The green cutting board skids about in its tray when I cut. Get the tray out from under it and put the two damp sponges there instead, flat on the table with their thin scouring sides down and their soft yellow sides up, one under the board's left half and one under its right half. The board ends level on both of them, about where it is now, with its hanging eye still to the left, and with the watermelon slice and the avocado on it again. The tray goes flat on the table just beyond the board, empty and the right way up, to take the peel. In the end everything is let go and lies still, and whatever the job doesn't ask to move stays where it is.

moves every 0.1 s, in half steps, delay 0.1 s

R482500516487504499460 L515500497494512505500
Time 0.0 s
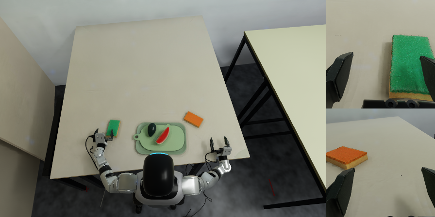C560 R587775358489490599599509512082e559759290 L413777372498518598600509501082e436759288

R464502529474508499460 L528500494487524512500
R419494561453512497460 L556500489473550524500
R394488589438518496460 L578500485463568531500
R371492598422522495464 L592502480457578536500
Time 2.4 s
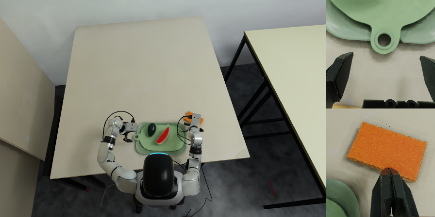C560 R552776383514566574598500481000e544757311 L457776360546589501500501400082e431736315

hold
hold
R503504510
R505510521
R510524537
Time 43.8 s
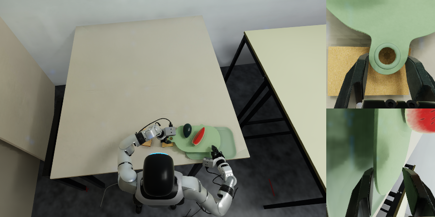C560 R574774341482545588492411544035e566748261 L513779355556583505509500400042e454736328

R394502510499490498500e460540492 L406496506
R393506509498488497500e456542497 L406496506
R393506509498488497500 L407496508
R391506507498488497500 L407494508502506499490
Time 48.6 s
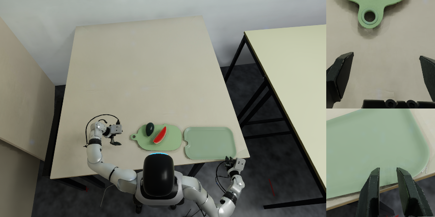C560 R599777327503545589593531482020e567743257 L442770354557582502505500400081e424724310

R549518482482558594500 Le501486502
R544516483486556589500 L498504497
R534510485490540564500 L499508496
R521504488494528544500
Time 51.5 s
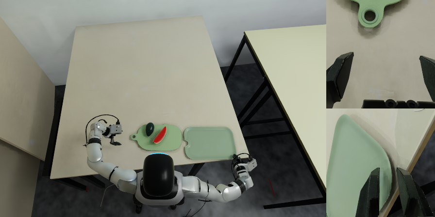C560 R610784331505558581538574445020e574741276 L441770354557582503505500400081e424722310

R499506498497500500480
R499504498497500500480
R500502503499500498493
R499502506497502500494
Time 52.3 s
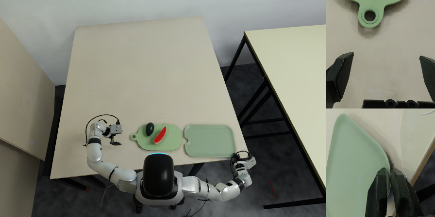C560 R610785336509558581537573443007e573744278 L441770354557582503505500400081e424722310

R491496580498526501494
R483494586498526501494
R468496589498522501494
R457496588500516500494
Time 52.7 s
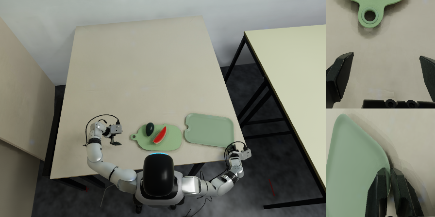C560 R607785351521559578527573437007e569751284 L441770354557582503505500400081e424722310

R442498584500510500494
R433498581
R422498576
R417498573
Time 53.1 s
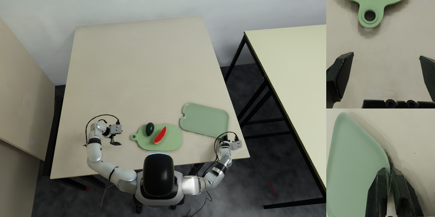C560 R597785366524559577522574436007e562756293 L441770354557582503505500400081e424722310

R410498570498494497494
R408498567498490497494
R402498563498484497494
R399498561499480496494
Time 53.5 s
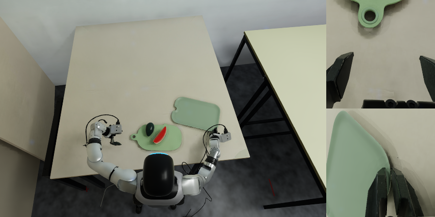C560 R583785377523559577524573436007e555758299 L441770354557582503505500400081e424722310

R393498557500476497494
R392498556500474497494
R389498551499472498494
R386498548499470498494
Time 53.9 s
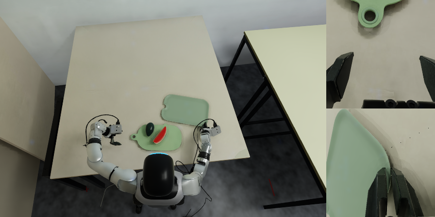C560 R567785385514559580532573440007e550758305 L441770354557582503505500400081e424722310

R382498541499468498494
R381498537500468497494
R381498529500470497494
R383498526500472497494
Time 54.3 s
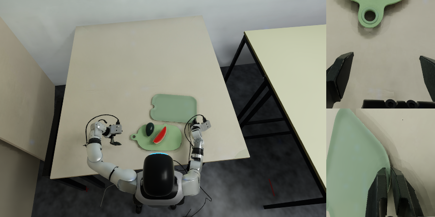C560 R550785391502559581540574446007e544758309 L441770354557582503505500400081e424722310

R394500517499478498494
R408502512499482498495
R429502507498486497495
R444502504498488497495
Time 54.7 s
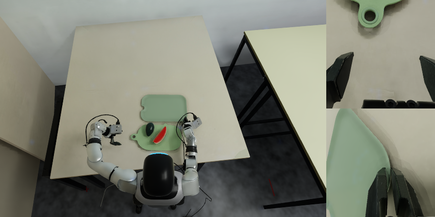C560 R537785394496558581544574449007e540758311 L441770354557582503505500400081e424722310

R460500502498490497495
R468500501499490498495
R473500500499492498495
R473500500499492498495
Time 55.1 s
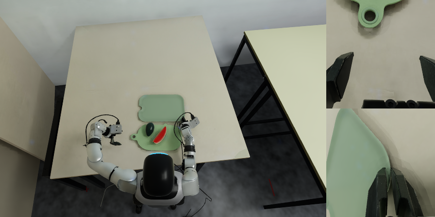C560 R535785394495558581544574450007e539758311 L441770354557582503505500400081e424722310

R474500499498492497517
R475498496499492498517
R487484485499492498512
R501472474
R523458461503498500539
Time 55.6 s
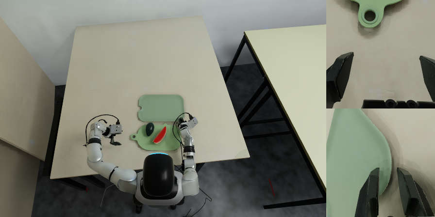C560 R533785391493561579549571449022e539759309 L441770354557582503505500400081e424722310

R543444457505500504539
R565436453507502503525
R574436452505500504506
R559440465508500504500
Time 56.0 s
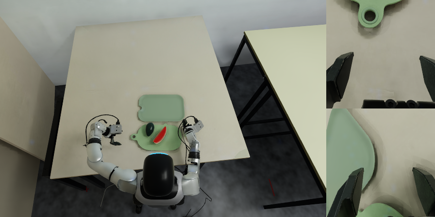C560 R543779381494562578549570448060e544762303 L441770354557582503505500400081e424722310

R544450476508500504500
R520466490508500504500
R512476499507500503500e498500501
R502482503505500504500e494500505
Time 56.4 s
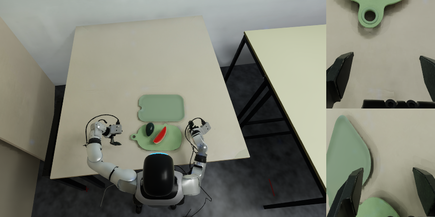C560 R548775378493561579549571449060e548762301 L441770354557582503505500400081e424722310

R504484505
R506484505506502501500
R505484506506502501500
R504486505
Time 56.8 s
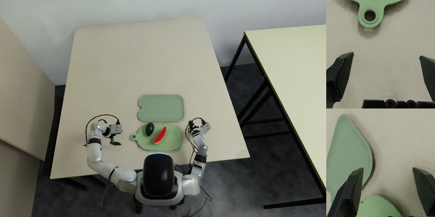C560 R548774378492561579548572450060e547762301 L441770354557582503505500400081e424722310

R502492503
R501496502
hold
hold
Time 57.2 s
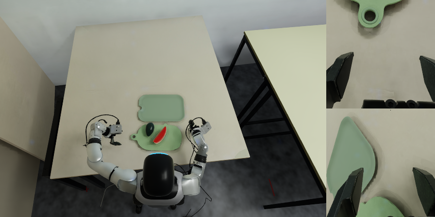C560 R549773378492560580548573450060e547762301 L441770354557582503505500400081e424722310

hold
hold
hold
hold
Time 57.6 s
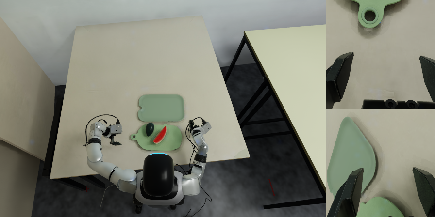C560 R549773378492560580548573450060e547762301 L441770354557582503505500400081e424722310

hold
hold
hold
hold
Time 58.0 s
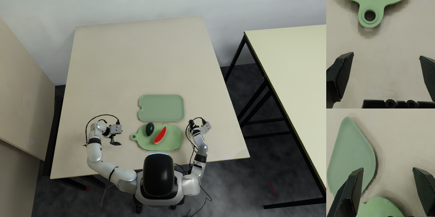C560 R549773378492560580548573450060e547762301 L441770354557582503505500400081e424722310

hold
hold
hold
hold
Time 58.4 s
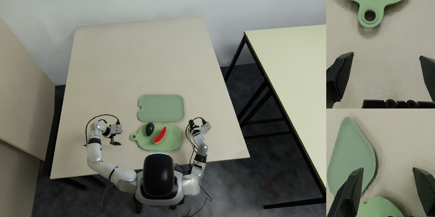C560 R549773378492560580548573450060e547762301 L441770354557582503505500400081e424722310

done
